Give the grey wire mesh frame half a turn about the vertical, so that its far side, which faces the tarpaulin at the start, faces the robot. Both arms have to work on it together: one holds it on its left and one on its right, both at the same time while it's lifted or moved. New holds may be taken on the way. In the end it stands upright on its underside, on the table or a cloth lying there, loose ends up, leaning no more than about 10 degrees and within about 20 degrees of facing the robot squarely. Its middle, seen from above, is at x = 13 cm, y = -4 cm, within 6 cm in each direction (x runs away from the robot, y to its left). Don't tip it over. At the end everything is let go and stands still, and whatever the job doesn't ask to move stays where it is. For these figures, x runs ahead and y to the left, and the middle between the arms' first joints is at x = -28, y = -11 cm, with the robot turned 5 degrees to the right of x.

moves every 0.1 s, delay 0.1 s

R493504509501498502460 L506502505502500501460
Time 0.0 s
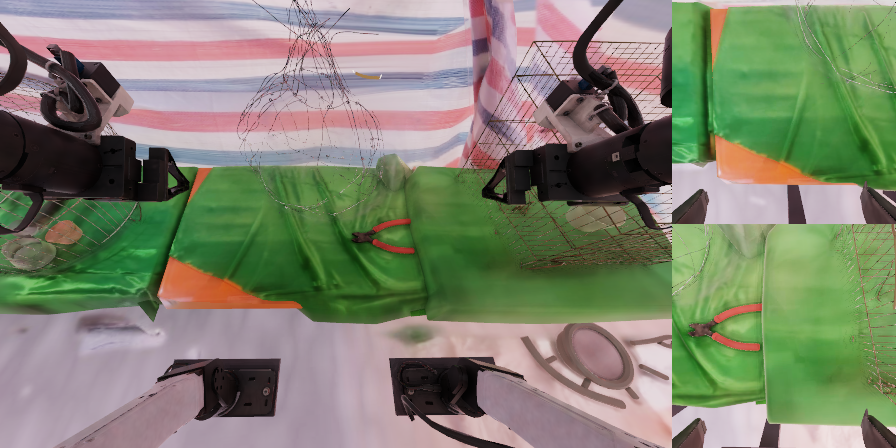C560 R570567304496591542600504500092 L434564305501587549600499499092

R487508518503495503460 L511505510503500503460
R480513527504492506475 L518507514505499505470
R474517530504490509493 L521506515507498506488
R472517530504489510500 L519505513508496507495
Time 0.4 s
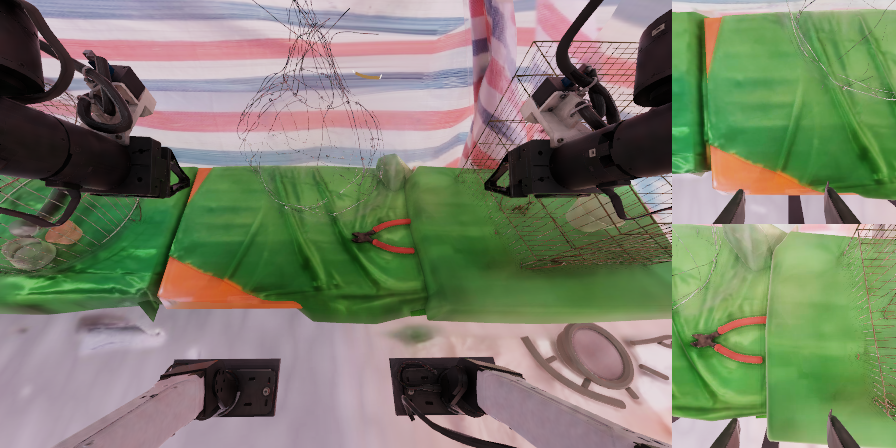C560 R567570312492588547600506506047 L440567310500585552600503496041

R470517530505488511500 L517505513508495508500
R469517530506487512500 L517506514509495508500
R471515525505487511500 L513504512508495508500
R470516524505485512500 L513504512509494509500
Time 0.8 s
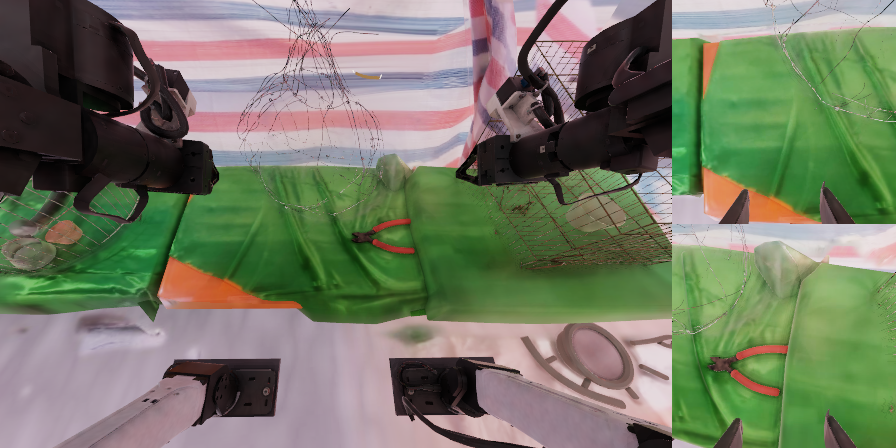C560 R561574322481583552598513515047 L447570315494581558600509497041

R469516527507483513500 L515504516511495510500
R474513518504485511500 L510503511508495508500
R473514516504484511500 L508503510508495509500
R473511520508482512500 L511503515511495510500
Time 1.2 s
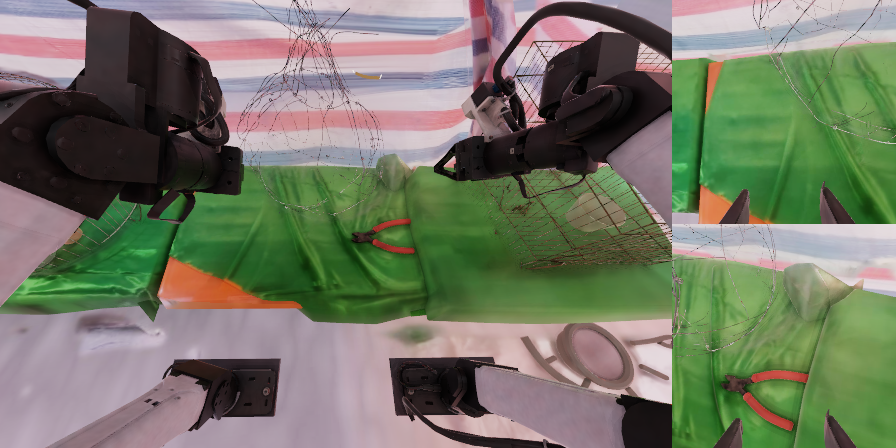C560 R555579331467577554594521528047 L453572320487574566598517500041

R472513523509480514500 L516507518511496511500
R472515521508478515500 L514510518510495512500
R474513518509478515500 L512509518510494513500
R475510517510478516500 L511508517510494514500
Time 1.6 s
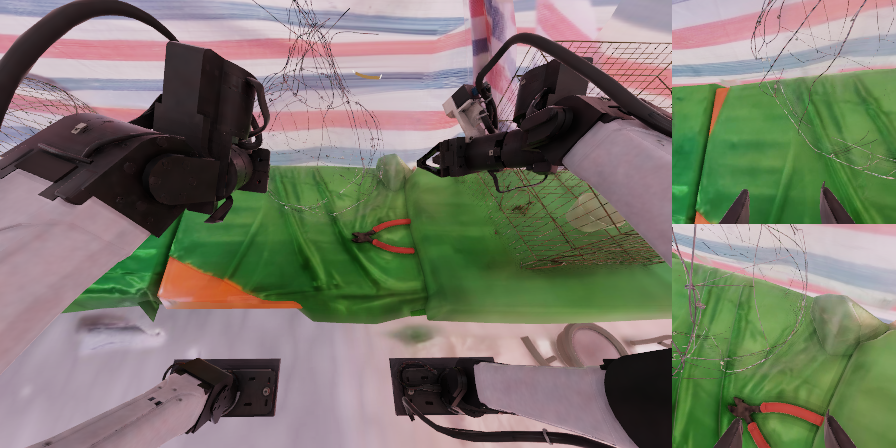C560 R549584340449567554585528546047 L460573327480564575597526503041

R478508515511478516500 L511506516511495514500
R481507513510479516500 L509506515510495514500
R486504506507484512500 L504505508506496512500
R488501504507487510500 L501505507504497511500
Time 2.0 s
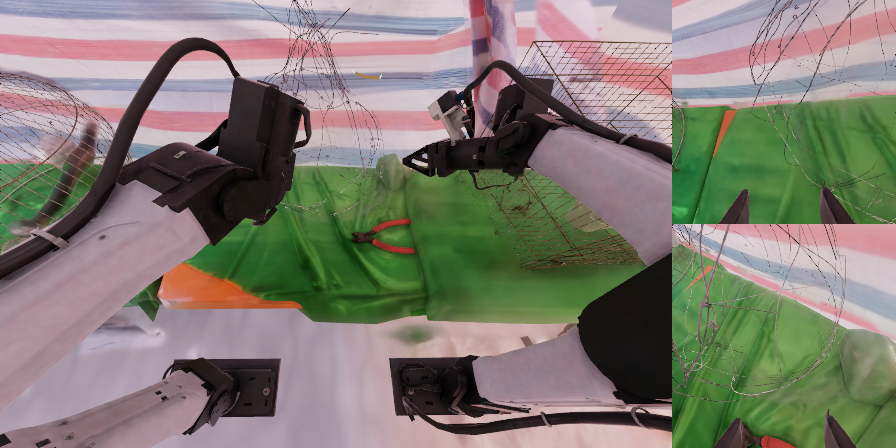C560 R543589346431554548570533563047 L465575333472551581594534511041

R489496506508490508500 L501502508504498509500
R490498506506491507500 L502504509503499509500
R492501504504493506500 L502506506501500508500
R492499504504494505500 L501506505500500507500
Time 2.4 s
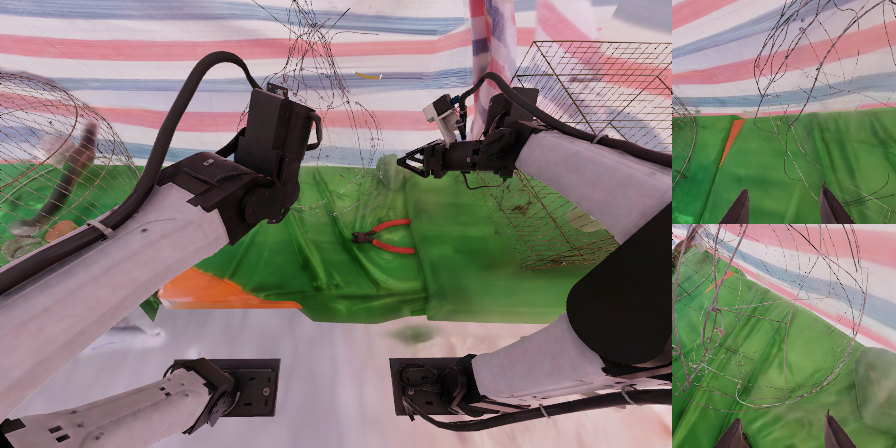C560 R540590348424547544562534570047 L465576337467545583591538515041

R491497504503495504500 L500505505500500505500
R490499504502496503500 L499506507500500504500
R490500505502497503500 L498507507499500504500
R490498504502497503500 L497506505499500504500
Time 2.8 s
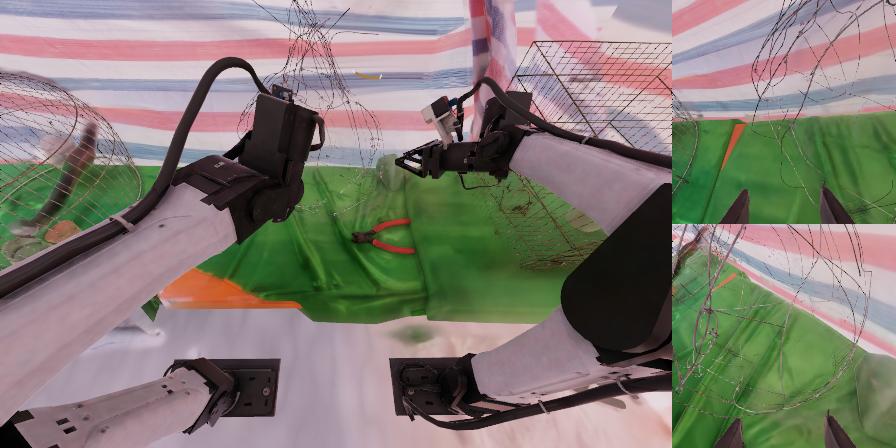C560 R540591350422545544560533572047 L466577339467543584590540515041

R491499501500497503500 L498505503499500504500
R493500499499498503500 L497504502499500503500
R494499499500498502500 L497504501499500503500
R494498499500498502500 L497504501
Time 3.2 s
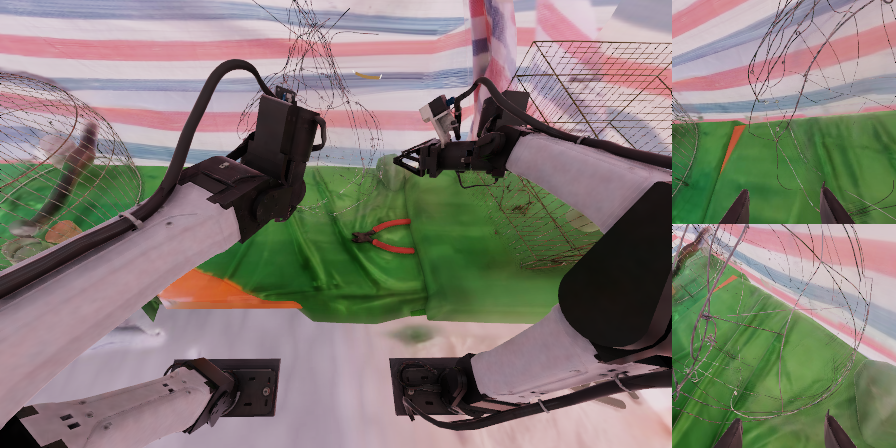C560 R539591351422544544560533573047 L466577339467543584590541515041

R494499499500498502500 L497503501
R494499499500498502500 L497503501
R494499499500498502500 L497503501
R494499498499498502500 L497503501
R494499498499498502500 L497502501
R495499499500498502500 L497502502
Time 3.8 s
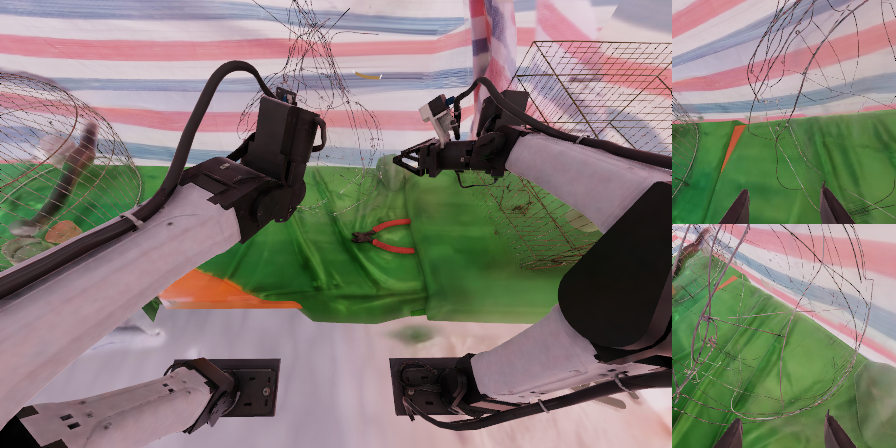C560 R539591351422544544560533573047 L466578339467543584590541514041

R496499499 L497502501
R496499499 L498502501
R496499499 L498502501
R496499499 L498502501
R496499499 L498502501
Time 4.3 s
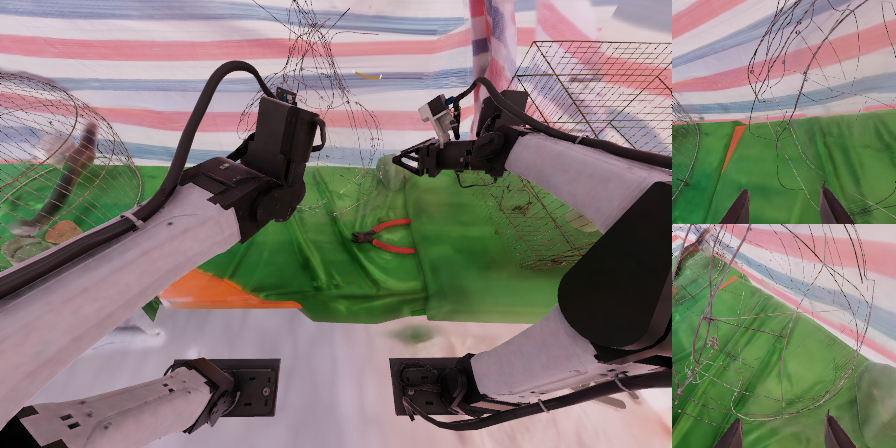C560 R538591351422544544559533573047 L466578339467543584590542514041

R497500499 L498502501
R498500499 L498502501
L498502500
hold
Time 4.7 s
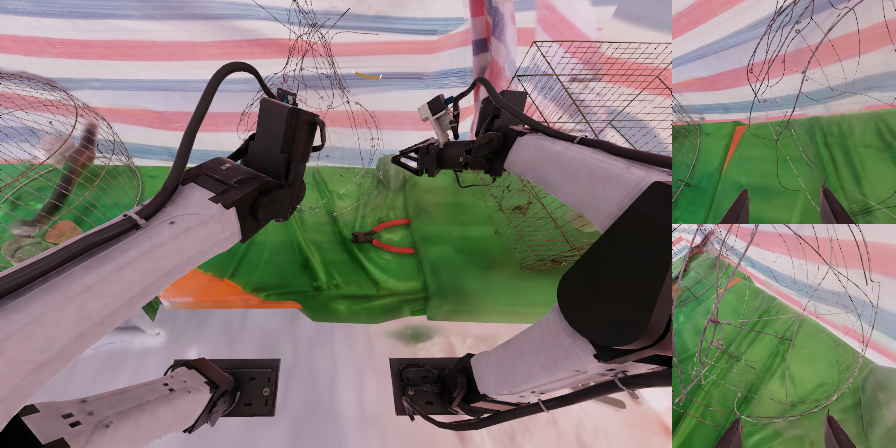C560 R538591350421543543558533574047 L466578339466543584589543514041

hold
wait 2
R495504505 L495501506
R490507509501499501500 L490504512500499501500
R483511512 L487509520
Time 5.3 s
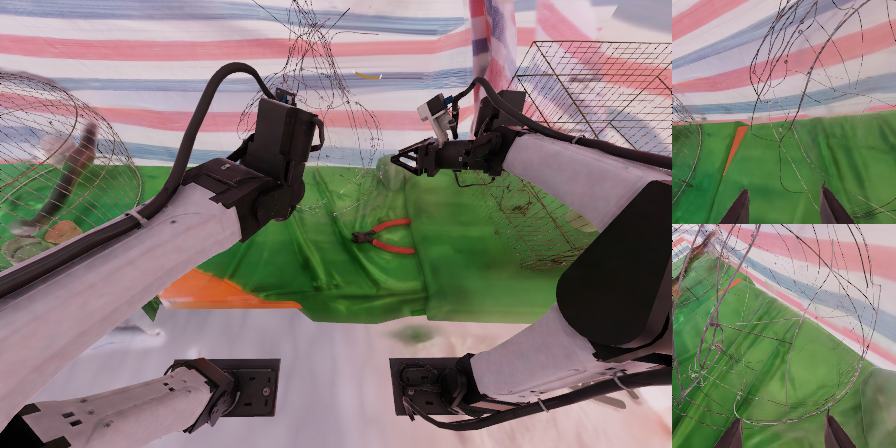C560 R537591351420542543558533575047 L464578341465542584589543516041

R479514512 L489514524
R481513510 L494514523498503500500
R486513508496502499500 L498511519498504499500
R494511506497503499500 L503506513499504499500
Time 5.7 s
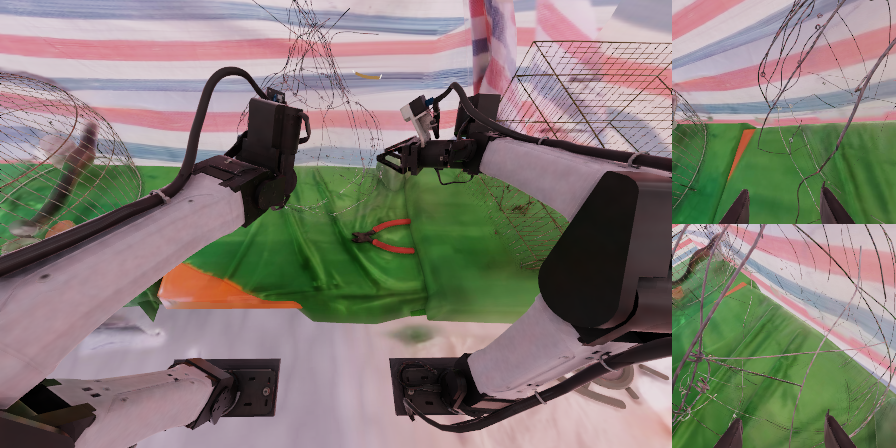C560 R528594355418540541554533577047 L458583348461542582587545519041

R499507506498503498500 L505501509500504498500
R501505504498503498460 L506498507500504498460
R501505504499503498460 L505498506500503498460
R501504504499502498477 L505497506501503498485
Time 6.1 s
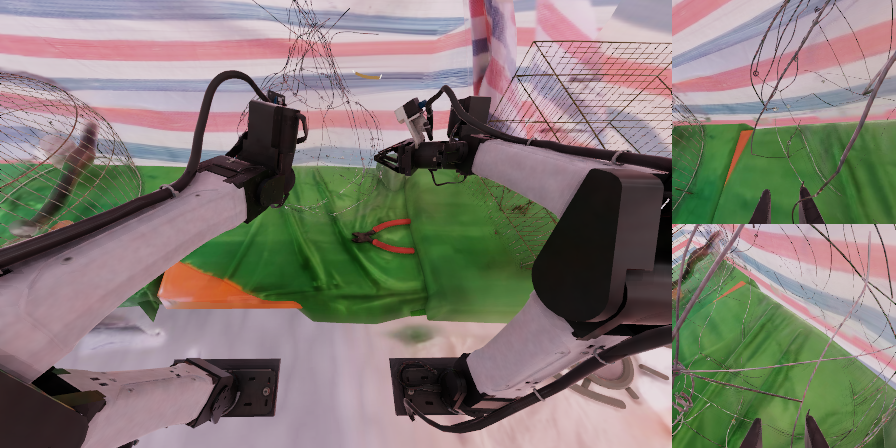C560 R527595356418540541555534576014 L458584350462542582588545518008

R502504503 L505497505500503499500
R502503503501501497500 L505497504500503499500
R502503503502501497500 L505497504500503499500
R502497503503501497500 L505490504500503499500
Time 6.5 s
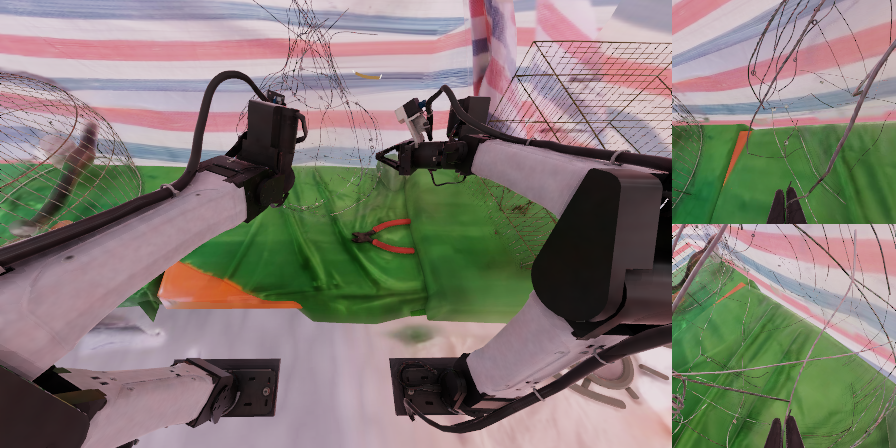C560 R527595356418540541556537575002 L458584350462542582588544518000

R502491503503501497500 L505484504500503499500
R502481503503500496500 L505474504500503499500
R502472503504500496500 L505465504501503499500
R502473505506500496500 L505468505503503499500
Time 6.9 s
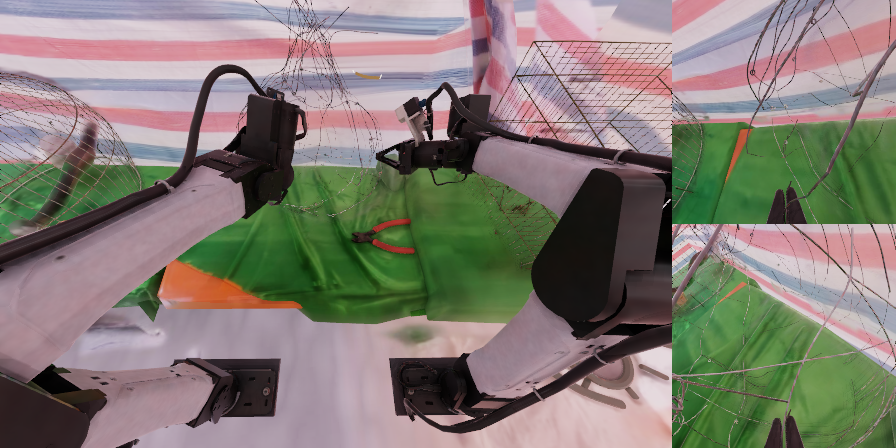C560 R527594355418542539556541572001 L458582349462545581588545516000

R502477507509500496500 L505472506504502498500
R502481505509500496500 L505477505504502498500
R502483505509500496500 L505479505504502499500
R502483505509500496500 L505480505504502498500
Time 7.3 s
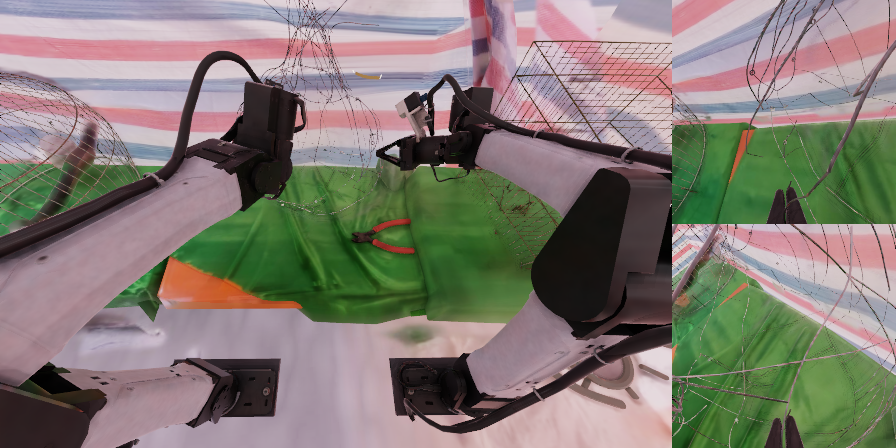C560 R527593356418542539556541572001 L458580350462545581588545516000

R502483505509500496500 L505480505504502498500
R502483505509500496500 L505480505504502498500
R502483505509500496500 L505480505504502499500
R502483505509500496500 L505480505504502499500
R502484504508500496500 L505482504504502498500
R502487503507500496500 L505485503504502498500
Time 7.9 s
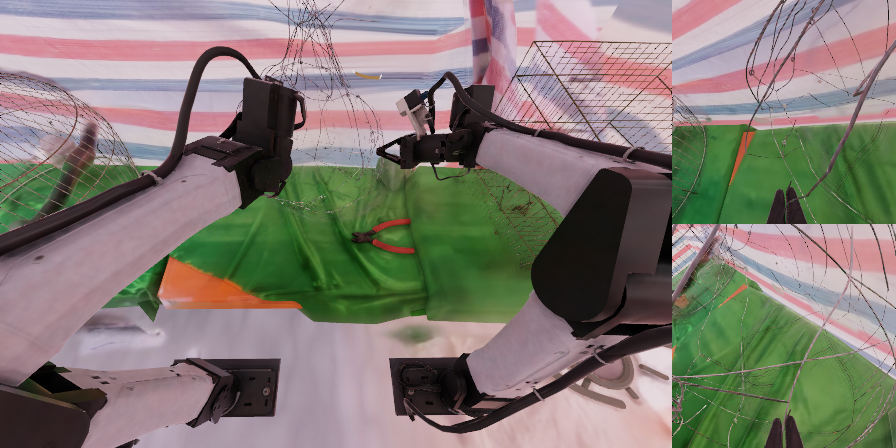C560 R527591356418542540556540573001 L458579350462545581588545516000

R502489502506500497500 L504486503503502499500
R502490501506500497500 L504487503503502499500
R502490501506500498500 L504487503503502499500
R502490501506500498500 L504486503503502499500
R502490500506499498500 L504487503503502499500
R502490500506499498500 L504486503503502499500
R502490500506499498500 L504486503503502499500
R502490500506500498500 L504486503503502499500
R502490500505499498500 L504486502503502499500
R501490500505499498500 L504486503503502499500
R501490500505499498500 L504487502503502499500
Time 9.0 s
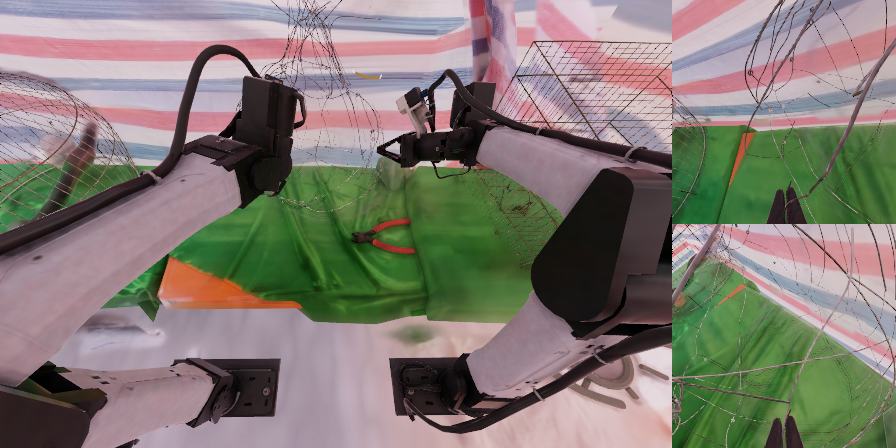C560 R527591357419542541557538573001 L458579350463544581588545516000

R501491500505499498500 L504488502503502499500
R501491499505499498500 L503488502503502499500
R501492499505499498500 L503488502503502499500
R501491499505499498500 L503488502503502499500
R501491499505499499500 L503488502503502499500
R501491499505499499500 L503488502503502499500
R501491499505499499500 L503488502503501499500
R501492499504499499500 L503489501
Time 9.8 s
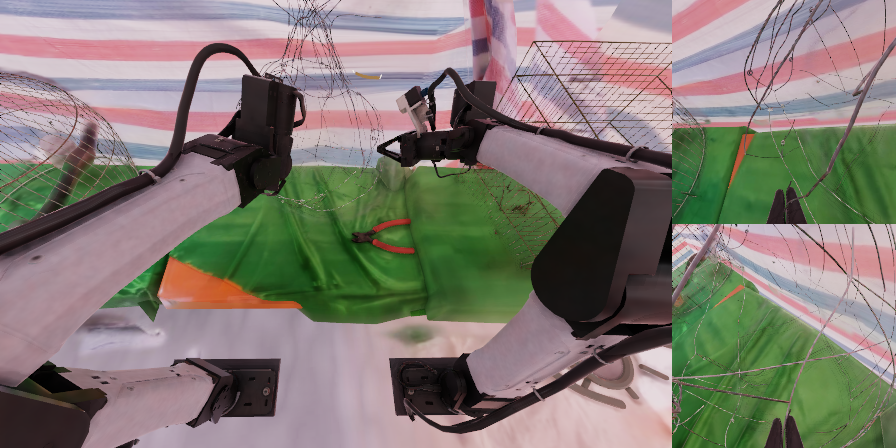C560 R528591357419542541557537573001 L458578351463544582588545516000

R501492498504499499500 L503490501
R501492498504499499500 L503491501
R501493498504499499500 L502492500
R501493498504499499500 L502492500
R501493498504499499500 L502492500
R501493498504499499500 L502492500
R501493498504499499500 L503492500
R501493498504499499500 L502492500
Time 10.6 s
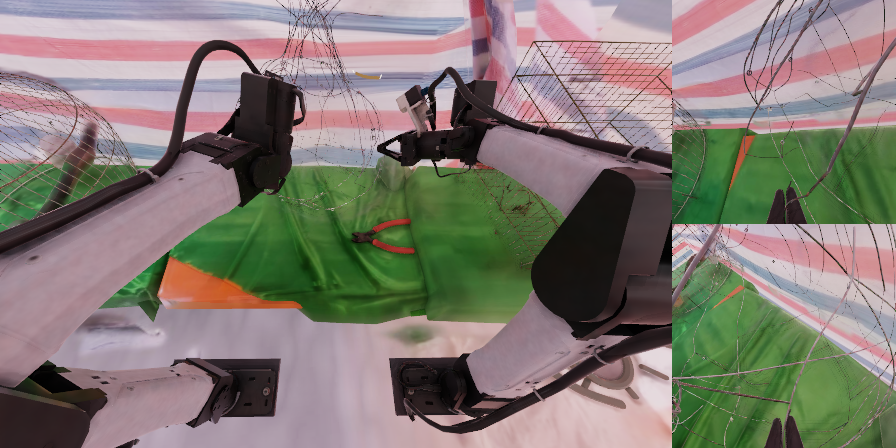C560 R528590357420542542557537573001 L459577351463544582588545515000

R500494498503499499500 L501493500
R500496498503499499500 L501495500
R500497498 L501496499
R499498498 L501496499
